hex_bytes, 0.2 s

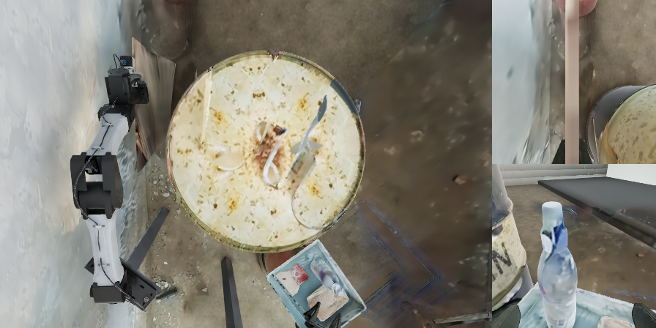R 434 1183 -652, 50 18 85, 86 -2 -51, 92. L -240 1180 167, 5 88 48, 100 -6 1, 9. Camera 1850, 10 99 -8, 99 -10 0

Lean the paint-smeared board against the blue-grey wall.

8008008008008008000008C17568A17BE8727DCFFF
